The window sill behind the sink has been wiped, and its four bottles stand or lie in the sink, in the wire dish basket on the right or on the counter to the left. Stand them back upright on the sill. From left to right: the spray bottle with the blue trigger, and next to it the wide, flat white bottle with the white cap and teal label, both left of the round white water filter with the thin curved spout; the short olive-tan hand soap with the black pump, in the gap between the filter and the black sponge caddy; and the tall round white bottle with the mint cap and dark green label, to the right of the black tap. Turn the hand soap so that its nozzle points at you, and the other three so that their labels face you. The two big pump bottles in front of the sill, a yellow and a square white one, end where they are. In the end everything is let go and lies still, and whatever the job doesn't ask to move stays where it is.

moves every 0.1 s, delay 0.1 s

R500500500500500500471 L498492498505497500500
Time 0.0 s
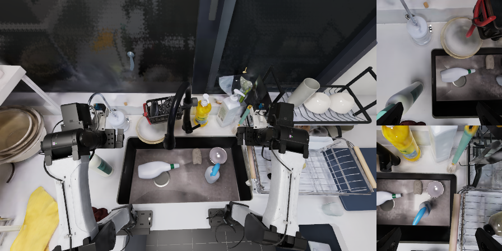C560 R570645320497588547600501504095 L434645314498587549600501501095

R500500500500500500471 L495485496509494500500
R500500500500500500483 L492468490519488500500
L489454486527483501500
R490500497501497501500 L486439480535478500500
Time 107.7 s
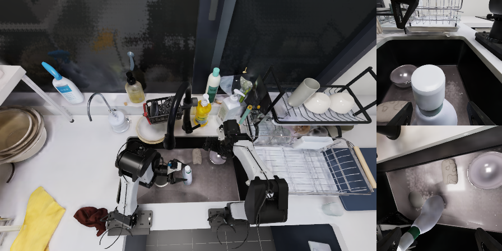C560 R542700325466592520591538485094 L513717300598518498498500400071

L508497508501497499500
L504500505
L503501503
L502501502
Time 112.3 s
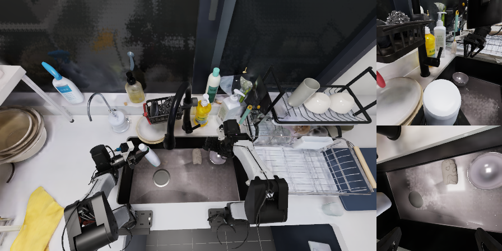C560 R542700325465592520591538485094 L460679319583508556556502417032

L449437497500485494490
L447442496501486494490
L446444495502486494490
L443448496503487496490
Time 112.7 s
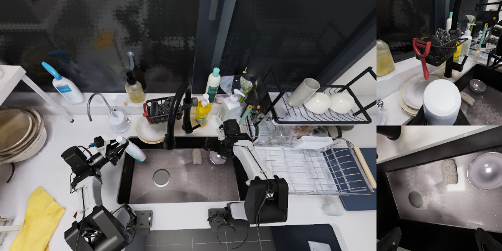C560 R542700325465592520591538485094 L439665321565508575576496435032

L441451497504489497490
L439455500505491499490
L439458501506492502490
L440461506506493505490
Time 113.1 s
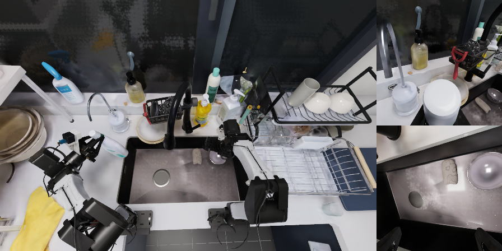C560 R542700325465592520591538485094 L414656323547509588588491453032

L440461511505494507490
L448458524504496509490
L455454535502497510490
L467449545502498512490
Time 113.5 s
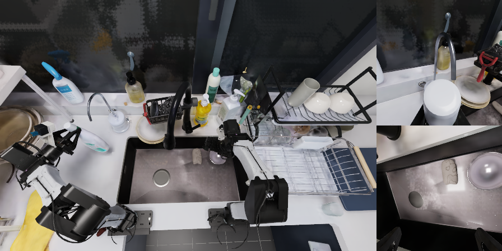C560 R542700325465592520591538485094 L389650330535513593594494465032

L475444552502498511490
L486441557503498511490
L491439558504497509490
L495438559505495509490
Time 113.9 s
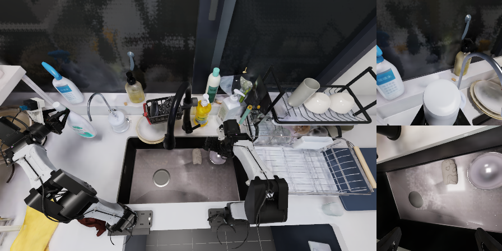C560 R542700325465592520591538485094 L381642348532518593595500468032

L497437559506494508490
L501438554508492507490
L503438549509492507490
L504444538510492506490
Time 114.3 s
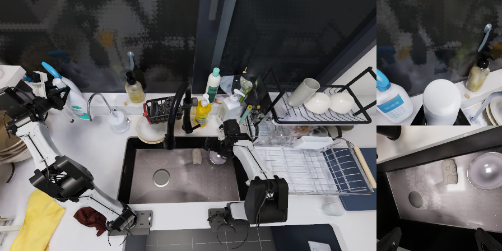C560 R542700325465592520591538485094 L379634369526521594596503472032

L503446531511492506490
L502451518511494506490
L501452511511495507490
L501452502511497508490
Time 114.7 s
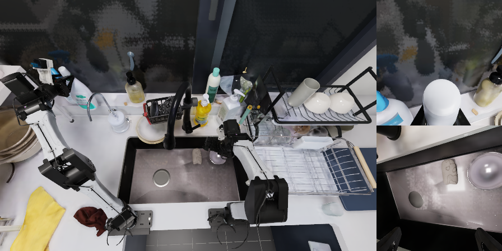C560 R542700325466592520591538485094 L379632382520522595598501479032

L503450497512498509490
L505449493513500509490
L507447493513501509490
L508447493514501510490
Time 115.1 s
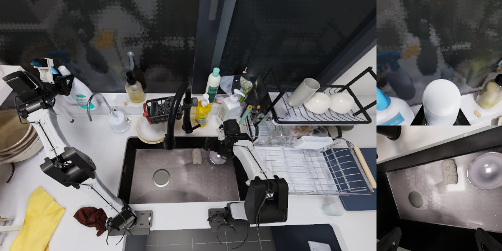C560 R542700325466592520591538485094 L377633383517523596598499482032

L508447493514502510490
L508447493514502510490
L508446493514502510490
L508446493514502510490
L509444501515500510490
L510442508517499510490
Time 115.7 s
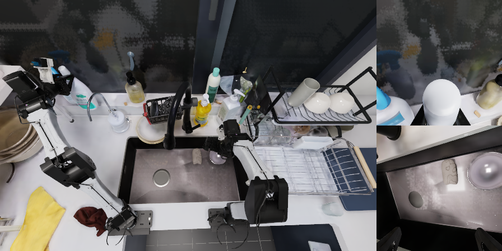C560 R542700325466592520591538485094 L377633383517524596599499483032

L512436521520496511490
L514431530523494511490
L512429532526492512490
L509427529527490512490
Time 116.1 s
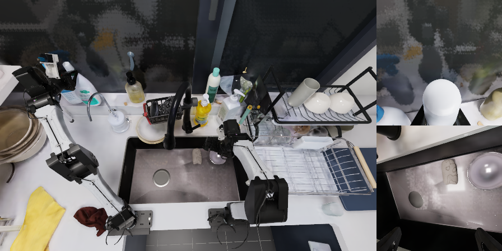C560 R542700325466592520591538485094 L380634392513522597599499487032

L503435515526491513490
L498439503525493514490
L496448495522495513490
L495450490520496512490
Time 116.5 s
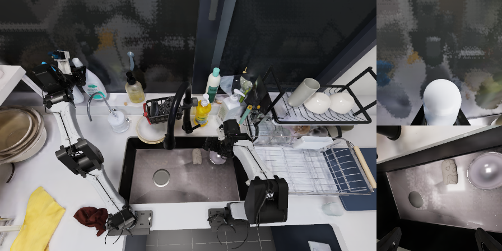C560 R542700325466592520591538485094 L382640402507519598600500492032

L498446489519498511490
L498455490515498509490
L497472491508499505490
L495492493502499502490
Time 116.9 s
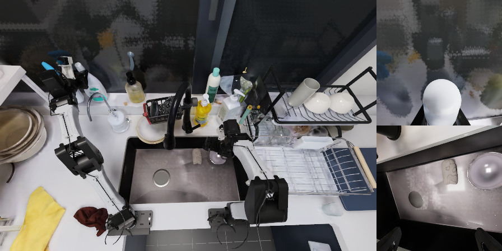C560 R542700325466592520591538485094 L381644403506517598600501494032

L494510494496499499490
L493530494491499496490
L493529494491499496490
L494528494492499496490
L494528494492499496490
L493528494492498496490
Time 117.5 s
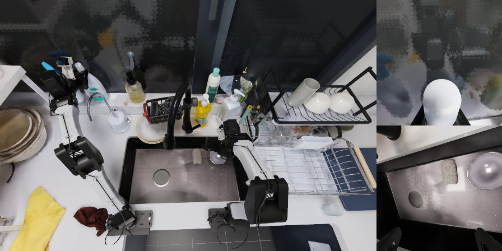C560 R542700325466592520591538485094 L381644403506516599600502494032

L493528495491498496490
L493528495491498496490
L493528495491498496490
L493528495491498496490
L493528495491498496490
L493528495491498496490
L493528495491498496490
L494528495491499496490
L494527495491499496490
L500494494500500501534
L505461492508501505534
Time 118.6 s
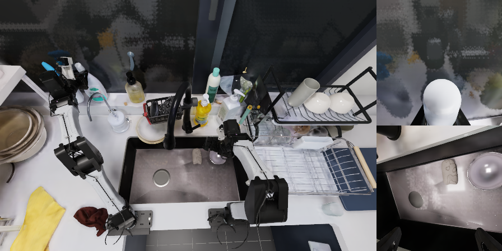C560 R542700325466592520591538485094 L381644403506516599600502493035

L504462493508501505529
L503462493508501505500
L502459486509501506500
L501455479510501507500
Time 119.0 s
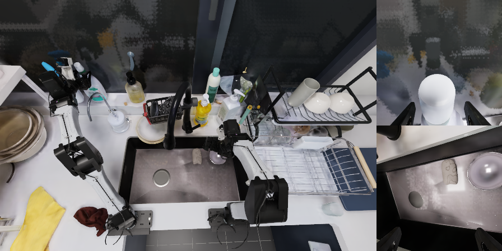C560 R542700325466592520591538485094 L380645402506516598600501494064

L502454465510501507500
L503446455511502509500
L501440447512503510500
L497437446514503511500
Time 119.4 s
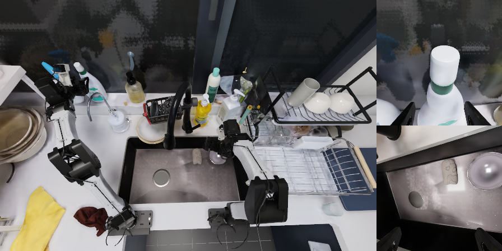C560 R542700325466592520591538485094 L378647393505520598600499496064

L491449453511504509500
L488464461508504507500
L492476475506504505500
L498485483504504503500
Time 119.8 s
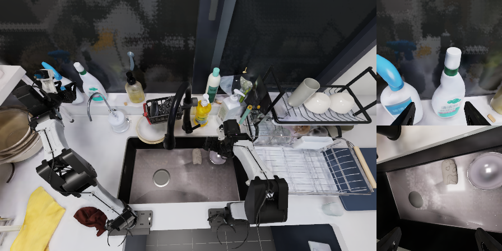C560 R542700325466592520591538485094 L371642379503517598600501497064

L506479490505504504500
L510472494506504506500
L511470496506504506500
L510469496506504506500
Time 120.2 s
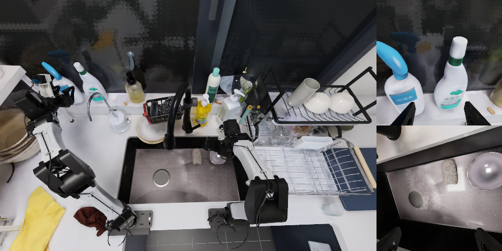C560 R542700325466592520591538485094 L370645376504519598600499496064

L510469496506503506500
L509468496507503506500
L509468496507503506500
L509467496507503506500
